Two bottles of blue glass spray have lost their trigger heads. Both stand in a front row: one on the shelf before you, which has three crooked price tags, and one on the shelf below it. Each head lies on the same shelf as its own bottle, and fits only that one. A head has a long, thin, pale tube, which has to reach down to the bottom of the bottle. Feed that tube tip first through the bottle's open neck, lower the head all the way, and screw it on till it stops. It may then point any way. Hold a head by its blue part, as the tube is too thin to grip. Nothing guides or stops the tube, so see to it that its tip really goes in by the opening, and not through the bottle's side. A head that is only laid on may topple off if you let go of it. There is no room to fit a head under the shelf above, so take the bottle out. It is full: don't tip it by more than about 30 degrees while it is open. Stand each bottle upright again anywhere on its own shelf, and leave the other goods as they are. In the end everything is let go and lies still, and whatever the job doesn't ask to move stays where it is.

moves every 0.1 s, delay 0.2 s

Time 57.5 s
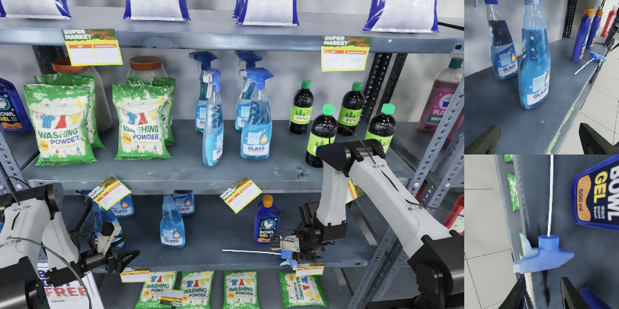C533 R556698405479590539505461592037 L423684402575521562564497423081

R497504504 L507502509500500500507
R493508507497501501500 L515504519500501500506
R491512506495501501500 L521505525500502500500
R491511504496501501500 L522505523
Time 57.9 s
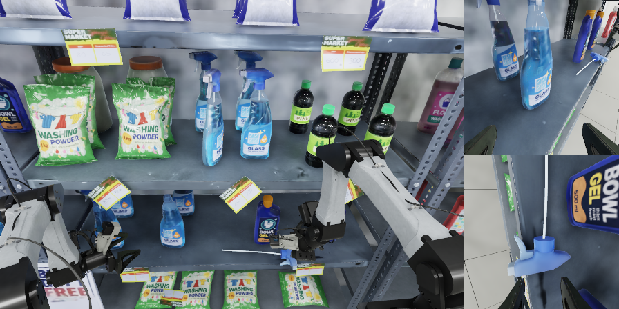C533 R555699408479590539505461592037 L423684404575520563564497424088

R491509503496501501504 L518505521498500501500
R491508501496501501500 L514506519498499501500
R490508501496500501500 L512505519
R490507500497500501500 L512505515498499501500
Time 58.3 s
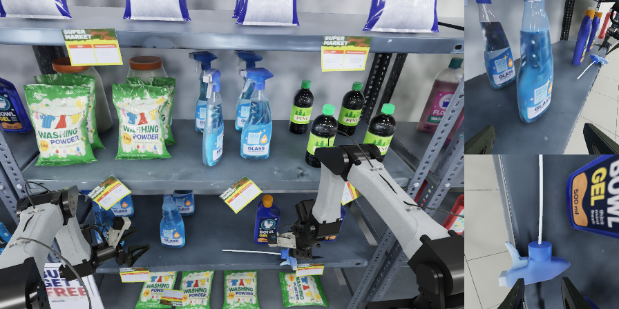C533 R554702411480591537506463593039 L429685410578519560561498421090

R489506498497500501500 L510505513
R490505496497500501500 L508505510
R490505496496499501500 L508505510499499501500
R491505497497499501500 L509505509
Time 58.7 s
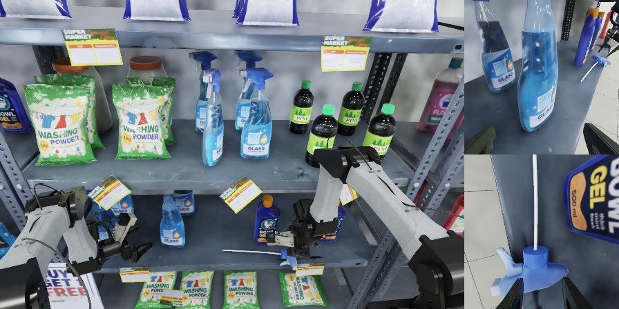C533 R553703413480591536507464593040 L432686414578519559561497421090

R490505497497499502500 L510505510
R490505496497499502500 L510504510
R490504494497499502500 L507503508
R491503494497499502500 L505503506
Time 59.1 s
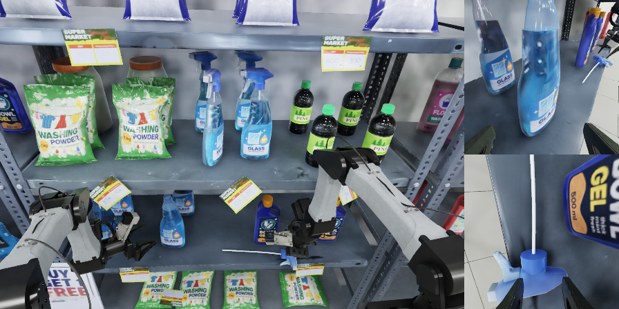C533 R553704414480591535508465594040 L433686416579519559560497420090

R491502493497499501500 L503503504
R491502493497499501500 L503503504
R491502494497499502500 L504503504
R491502494 L503503504
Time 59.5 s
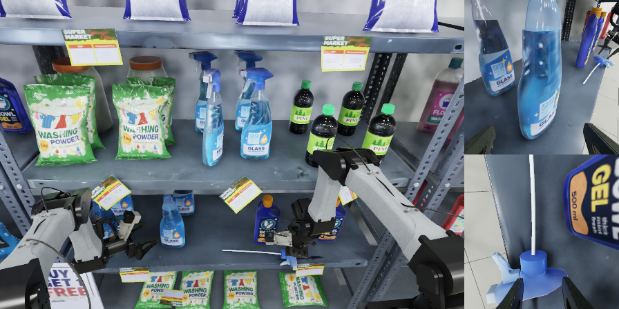C533 R553705414480591535508466594040 L434687417579519559560497420090

R492501496 L503502503
R495501496 L502502502
R497500497
hold
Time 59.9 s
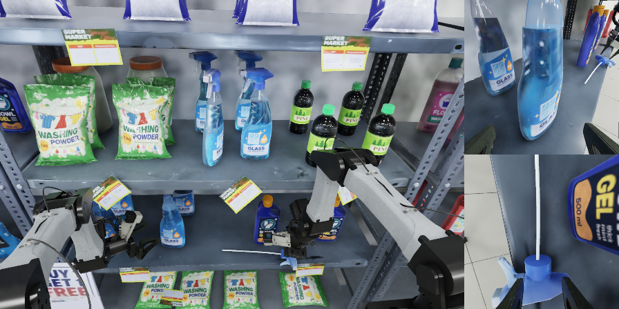C533 R551705413479592533508468594040 L435687418578520559561497421090

hold
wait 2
R499503499 L504500502500502500500
R497506498500499499500 L508501505
R496510499 L514502510501503500500
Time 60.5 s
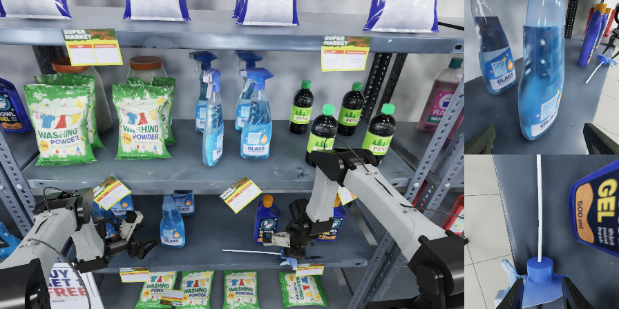C533 R550705413478592533508468594040 L435688418577521560562497421090

R497511501 L519503513501503500500
R498511504 L521505514500503500500
R499510506 L520505514499503500500
R499507506 L512503510
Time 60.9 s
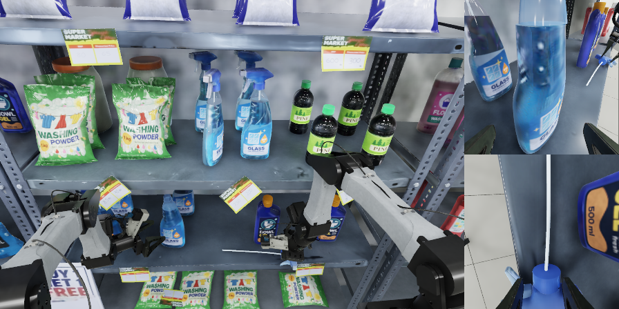C533 R549708412478592532506469595040 L440688421580521557558498419090

R500505505 L509501509
R501504505 L507501509500500500500
R501503504 L508502508
R501502504 L508502507500501500500
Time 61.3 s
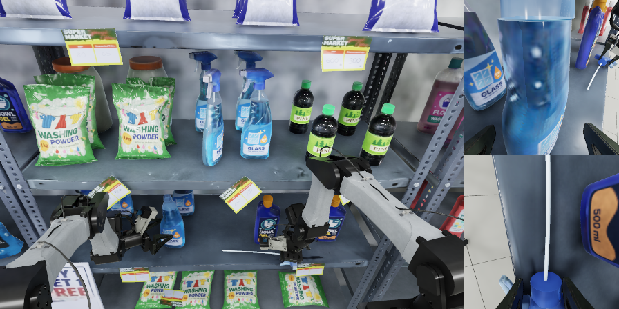C533 R548711413477592532506469595040 L445690425581521554556498417090

R501502504 L506502505
R501502503 L505501505
R502501503 L505501505500501500500
R502501502 L506501506
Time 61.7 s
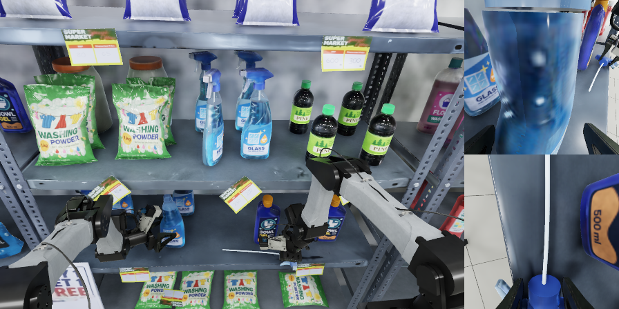C533 R548711414477592532507469595040 L448690427582521553555498417090

R502500502 L504500505
R502500502 L502500503
R502500502
R502500502
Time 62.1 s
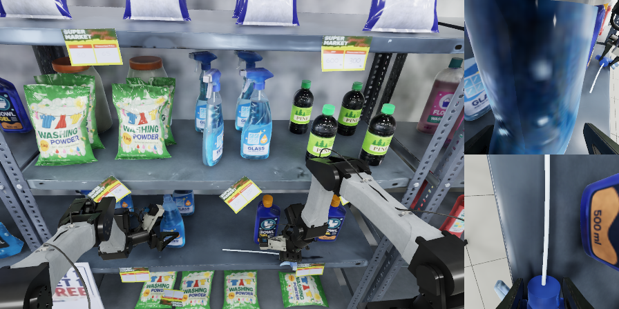C533 R548712414477592532507469595040 L450691428582521553554497416090

R502500502
hold
hold
hold
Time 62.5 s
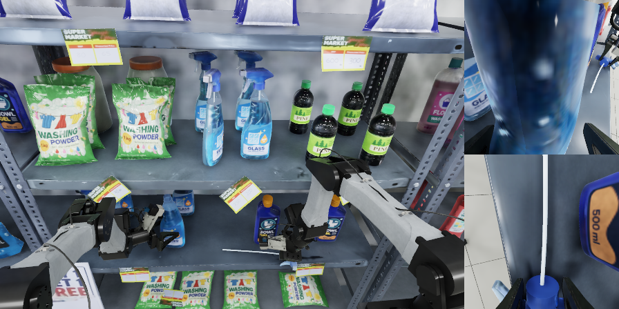C533 R548712414478592532507468595040 L450691428582521553554497416090

hold
R500500500500500500460 L500499500500500500461
R500500500500500500460 L500499500500500500461
R500500500500500500472 L500500500500500500481
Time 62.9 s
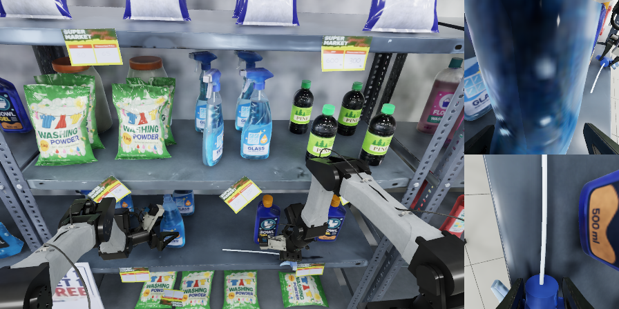C533 R548712414478592532507468595035 L450691429582521553554497416080

R500500500500500500472
R500500500500500500472
hold
hold
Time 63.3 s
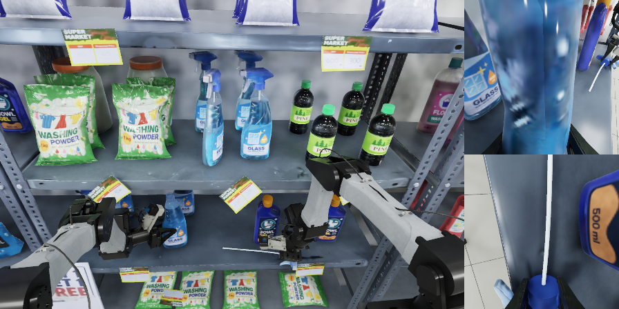C533 R548712414478592532507468595029 L450691429582521553555497416052

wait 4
L502499500500500500504
L504499501
L505499502
L505500502
L502499503
L500499503
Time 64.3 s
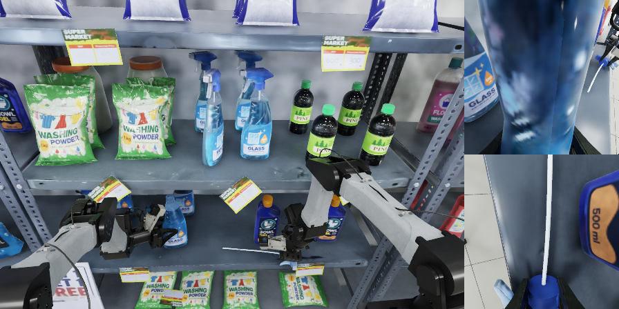C533 R548712414478592532507468595029 L451691428583521552554497416055

L500499503
L499499503
L499499503
L499499503501499500460
L499499503501499500460
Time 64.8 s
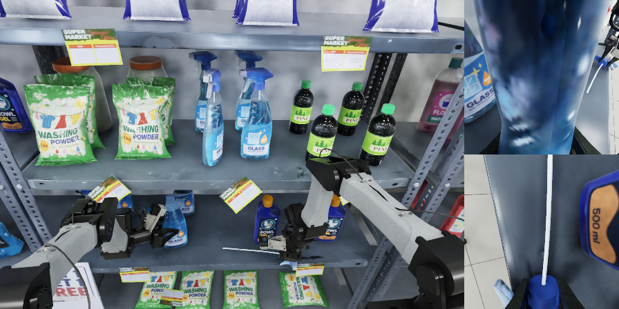C533 R548712414478592532507468595029 L451691428583521552554496416055

L500499502501500500460
L500499502501500500460
L500499502501500501460
L500499501501500501460
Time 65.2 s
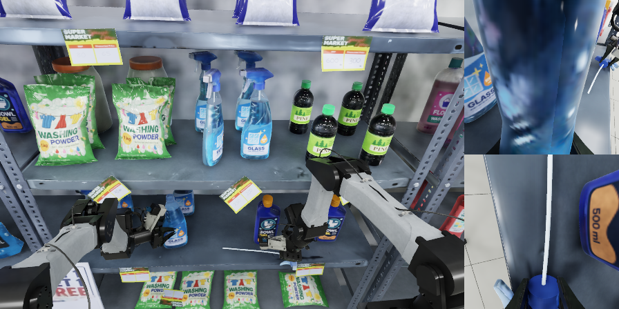C533 R548712414478592532507468595029 L451691429582521552554496416046

L500499501
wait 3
R500497499 L500497501501499500490
R501494498 L500495500
R502487495 L500489499501497499490
R502480492 L499482499500496498490
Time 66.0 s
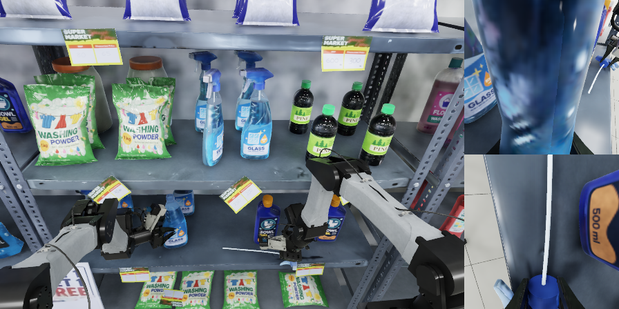C533 R548712414478592532507468595029 L452691429582521553555497416046

R504470487 L502476494498497497490
R503460489503500501490 L504470491498499496490
R502448489505504501490 L511467483500503496490
R501442487506508501490 L517464479502507497490
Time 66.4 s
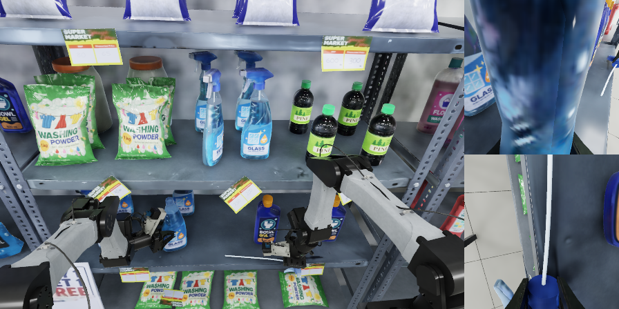C533 R551710405480594527506473596029 L451691424579522558560498420045

R501437482503515501490 L525463475503511498490
R501436476501521501490 L531462474504515498490
R502432477498528501490 L540462477506517498490
R503430479497533502490 L546462480508519497490
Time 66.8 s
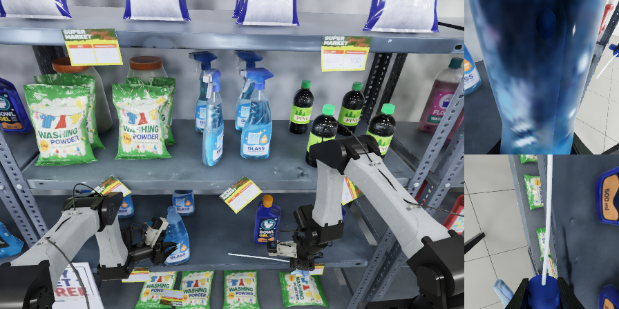C533 R553696394483594528514474596029 L457691410580526554558491419045

R505428480494538503490 L554463483509521496490
R507429479492540504490 L559464486508522496490
R508430478492541506490 L561464488508522495490
R507430479493541507490 L562464488507522494490
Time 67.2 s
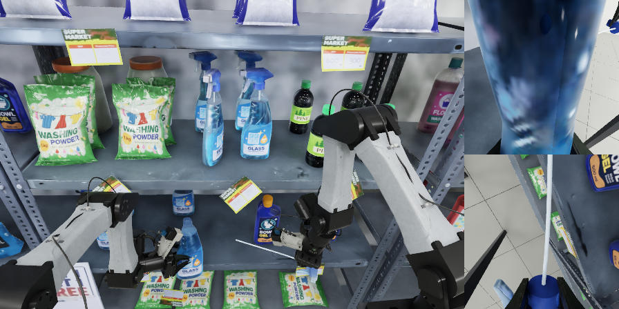C533 R555676381493598521541484590029 L471691397587528541546489412045

R505431477495540508490 L561465488506522492490
R504432476497539508490 L562465488505523491490
R503438475498538510490 L563466489504523490490
R502443473497537511490 L563469485502524490490
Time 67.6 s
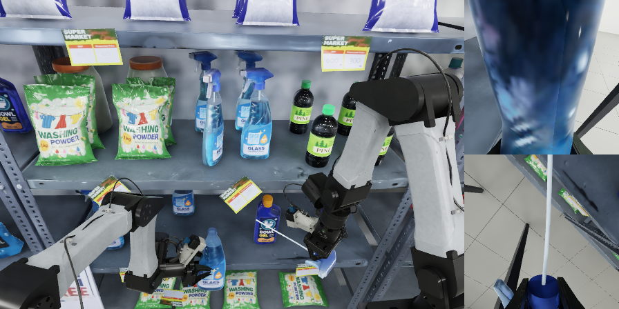C533 R559654371498599510573495568029 L490690387593528524528489405045

R502453471493536514490 L563473480500525491490
R503459472490536517490 L562476476499525491490
R503466473485536521490 L560478473499525491490
R501468473482535523490 L558480470499524492490
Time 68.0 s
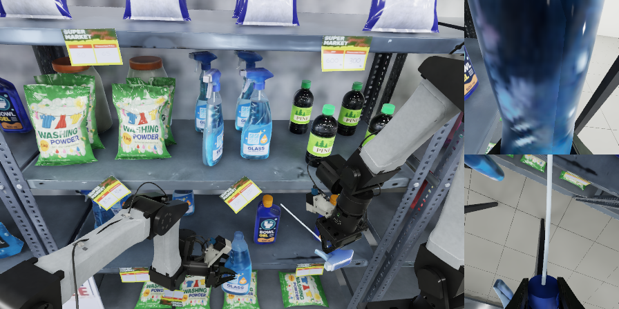C533 R561636360493600504592505538029 L510687381597523504507489401045

R495466475481534525490 L557481468499523494490
R489461480483533526490 L557480469500522494490
R484455490484534526490 L558476471503521494490
R482450498486534526490 L559473474504520494490
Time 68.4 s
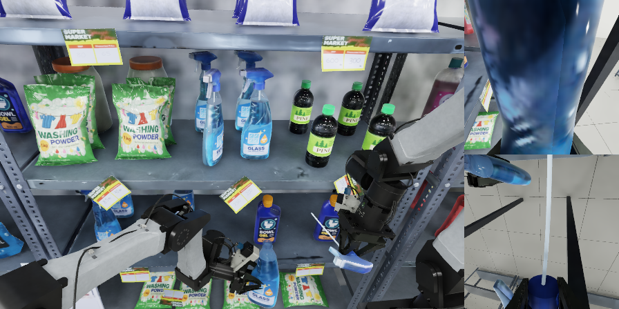C533 R564626348475596486597525497029 L530686371596521484487487402045

R480446504486534525490 L558470476506518494490
R480444507486534525490 L558468477509517494490
R480443512486534524490 L550469482509514494490
R481442514485535524490 L544470487510511494490
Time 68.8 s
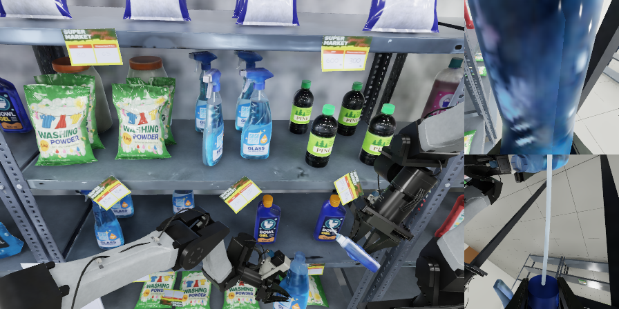C533 R561612342448583478581538455029 L548685360592522468470486406045

R484443518485535524490 L530473495508508493490
R487444521484535524490 L520475501506506493490
R493447525484535523490 L512477504504505493490
R497449527483535523490 L508478505503504494490
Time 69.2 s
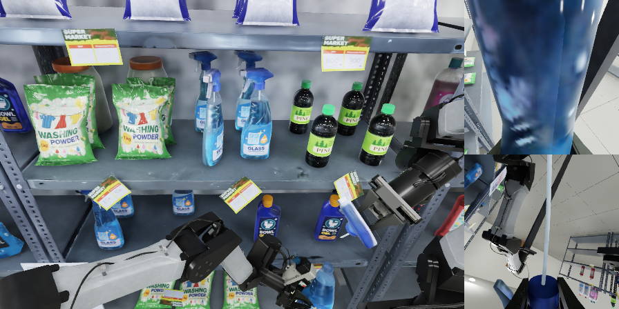C533 R557596343426565483550537422029 L560682354588525461462491408045

R502454530483535522490 L507477505503504493490
R506458531482535522490 L507477504502505493490
R509467529483532521490 L507476504502505493490
R511475528485529519490 L507476504502505493490
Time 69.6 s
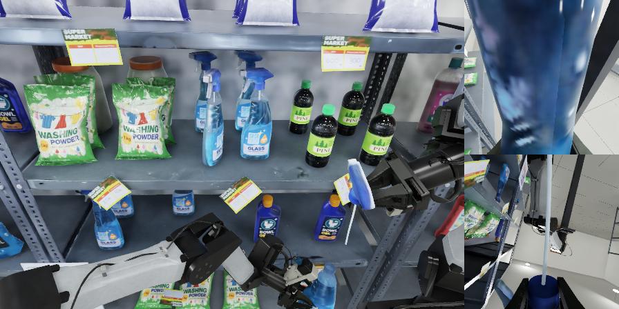C533 R557582349411546500512524404029 L561683354589526462462493408045

R509487523489523515490 L506477503502505494490
R508494518493518511490 L505480502501504495490
R504500511496512508490 L505483503501503496490
R502504506498508505490 L505485505501502496490
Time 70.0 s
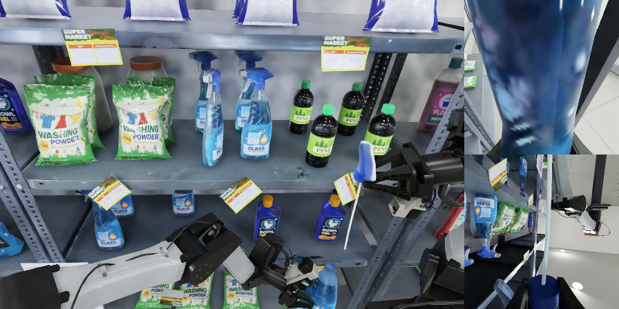C533 R560577355407532517484506402029 L561681354588524460460494409045

R500503503500505504490 L505487505501501497490
R500500502501504503490 L504491504
R500499502501504503490 L502496502
R500498502501504502490 L502496503
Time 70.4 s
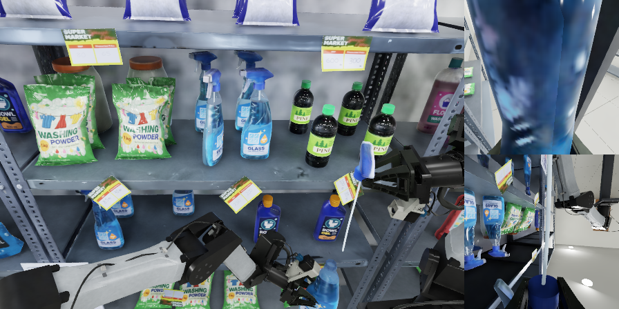C533 R561578357407530521479502402029 L562678353588521457457496410045

R500499502501504502490 L502496503
R500498502502504502490 L502496503
R500498501502503502490 L502496503
R500498501502502501490 L502496503
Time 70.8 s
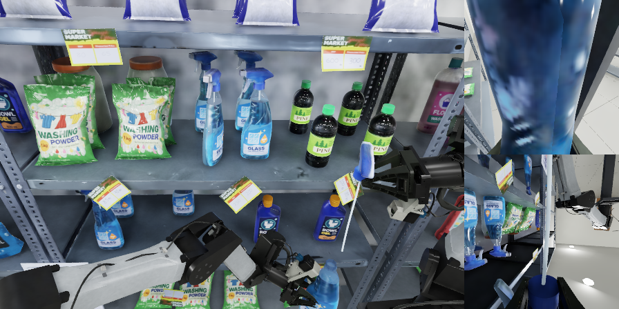C533 R561578357407529522477501403029 L562678353588521457457496410045

R500498500 L502497502
L502497502
L502497503
L502497502
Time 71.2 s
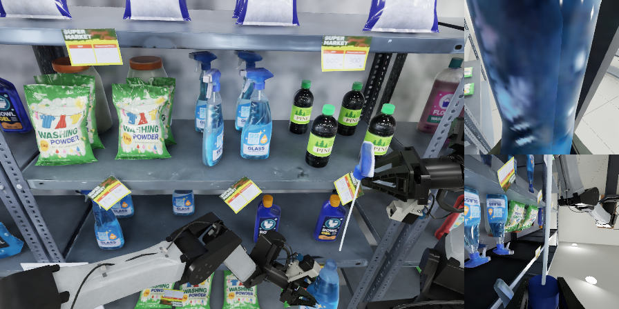C533 R561578358407528524475501403029 L562678353588521457457496410045

L501498502
L501499502
hold
hold
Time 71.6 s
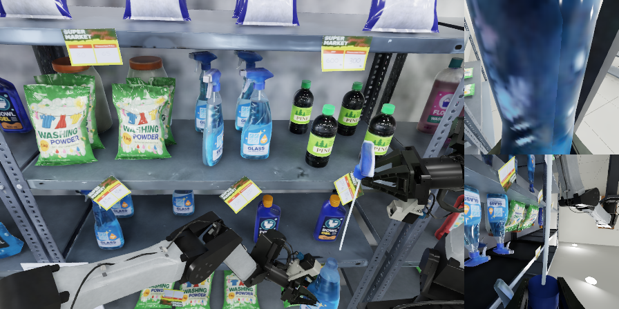C533 R561578357407528525475502403029 L563677354588521457457496410044

hold
R501504498500500501490
R502507496500500503490
R502510496500500504490
R501512496500499504490
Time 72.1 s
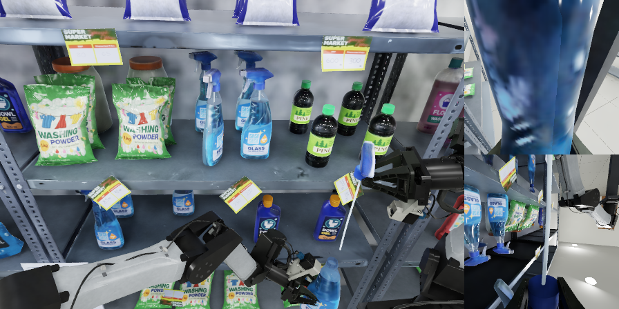C533 R561578357407527525474503403029 L563677354588521457457496410044

R501511497500499504490
R501510497500499503490
R501507498
R500507499
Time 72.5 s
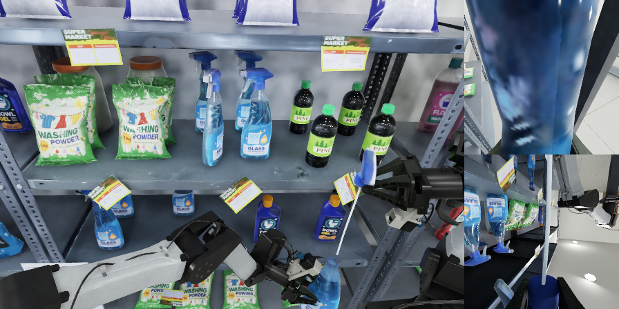C533 R562581356406524526474502403029 L563677354588521457457496410044

R500509500
R500510500 L499502499
R500507499 L499502499
R500505499 L499501499
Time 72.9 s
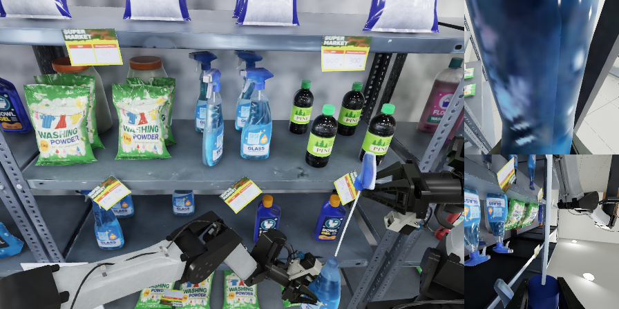C533 R562583356406523526474504403029 L563677354588521457457496410044

R500504500
R500504500 L499502499
R500503500 L499502499
R500503500 L499502499
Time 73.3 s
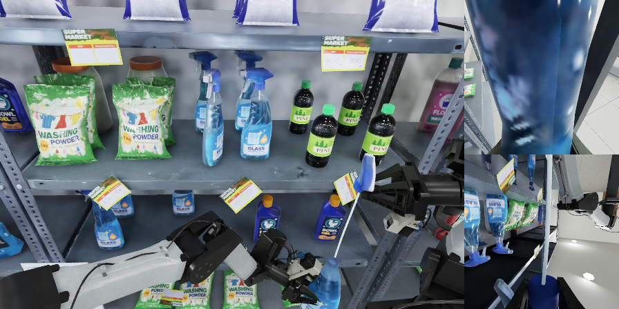C533 R562584355406523526474504403029 L563677354588521457457496410044

R500502500 L499502499
L499502499
L499501499
hold
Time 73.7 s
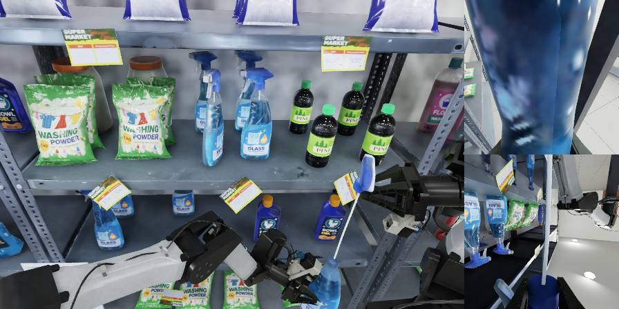C533 R562585356406522526474502403029 L563677354588521457457496410044

L499502499
L499499499
L499496499
L498491498
L500483499
L503475501
L505469503
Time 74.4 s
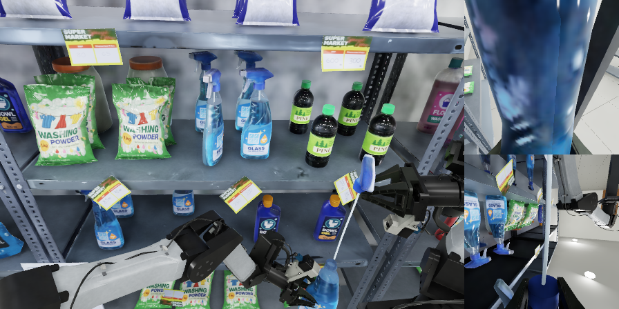C533 R562585356406522525474502403029 L561678353588522457457494410044

R500506500501498500490 L506467503
R501511501501496500490 L504469502
R501519502501493500490 L502477500
R501523502503490499490 L501484499
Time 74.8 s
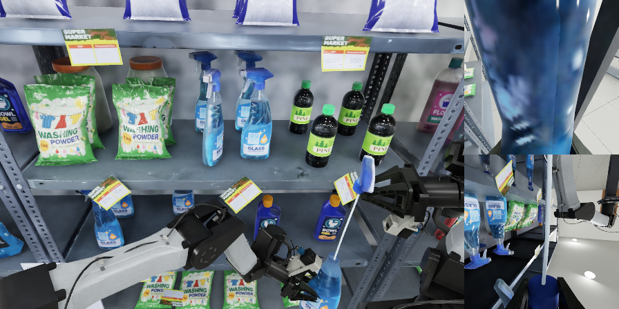C533 R562586356406522525475501403029 L562671353588522458458496410044

R500528502504487498490 L501491499
R500531501504485498490 L500494499
R499534500504484498490 L501494499
R499536499504483499490 L501494499
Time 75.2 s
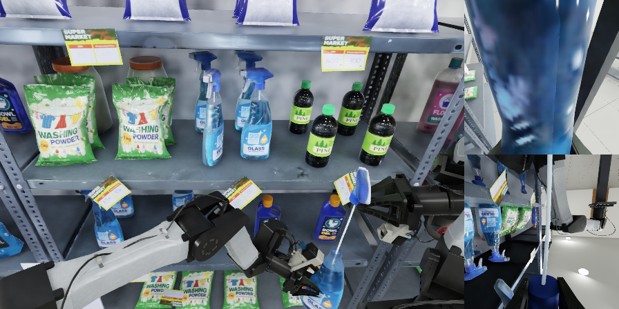C533 R562595356404521516483499401029 L563667354588521458458496410044

R499536498504483499490 L501494499
R499536497504483499490 L501494499
R499535497504483499490 L501494500
R499533497503484499490 L502494500
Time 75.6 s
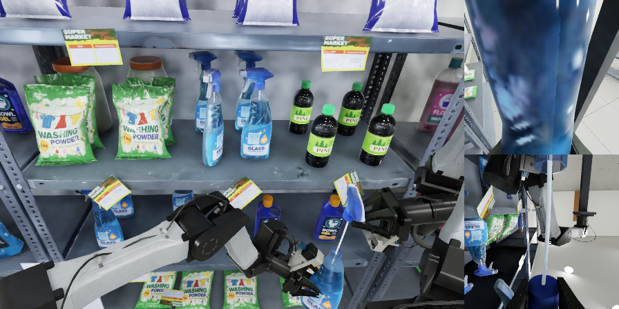C533 R562607357402521501499500400029 L562667354588522458458496410044

R500524497503487499490 L502495500
R500520496503490499490 L501498499
R500517497503491499490
R499517497502492500490 L499502498
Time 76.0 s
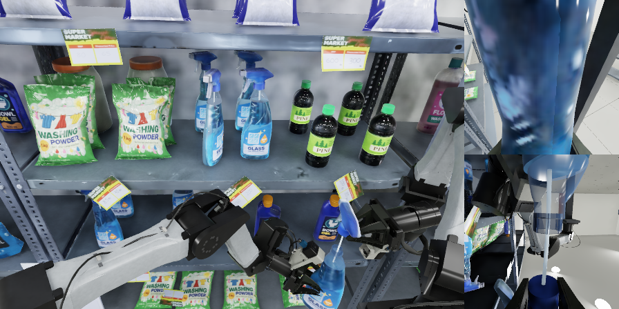C533 R562617356403521488513501401029 L563665354588521458458496409044

R499514497501493500490 L499502499
R499512497501494500490 L499502499
R499507498502495500490
R499507498501495500490
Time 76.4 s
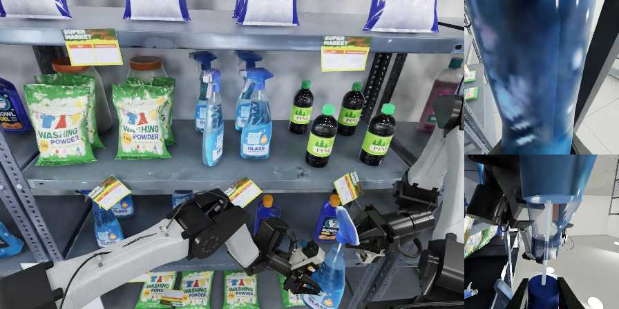C533 R562622356404521482518502402029 L563665354588521458458496409044

R499508497501496500490
R498509496500495500490
R498508496500495500490
R498505497501496500490
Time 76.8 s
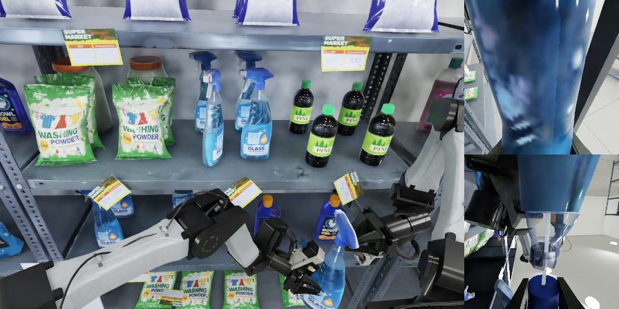C533 R562625355404521480521502402029 L563665354588521458458496409044

R499503498501497500490
R499502498
R499501498
R499501499
